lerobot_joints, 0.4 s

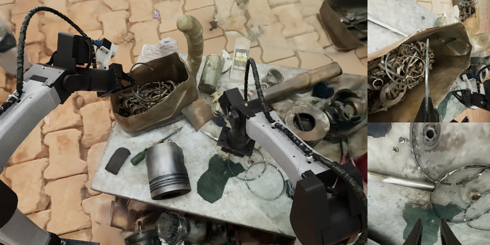R joints 25 115 88 -63 0 41, 339 -155 54, -1 0 -100, -27 -96 0, 25. L joints -8 105 91 -36 32 -29, 461 157 207, 47 -61 -64, -5 -74 67, 1. Camera 61 -34 776, 45 5 -89, 10 -99 0
{"right_j1.pos": 25.0, "right_j2.pos": 114.9, "right_j3.pos": 87.8, "right_j4.pos": -63.3, "right_j5.pos": -0.4, "right_j6.pos": 40.8, "right_grip.pos": 27, "left_j1.pos": -8.2, "left_j2.pos": 104.7, "left_j3.pos": 90.8, "left_j4.pos": -35.7, "left_j5.pos": 32.2, "left_j6.pos": -28.5, "left_grip.pos": 1}

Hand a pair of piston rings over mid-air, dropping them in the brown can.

{"right_j1.pos": 25.0, "right_j2.pos": 114.6, "right_j3.pos": 87.2, "right_j4.pos": -63.3, "right_j5.pos": -0.4, "right_j6.pos": 40.7, "right_grip.pos": 28, "left_j1.pos": -9.0, "left_j2.pos": 105.1, "left_j3.pos": 89.9, "left_j4.pos": -34.6, "left_j5.pos": 30.5, "left_j6.pos": -29.8, "left_grip.pos": 0}
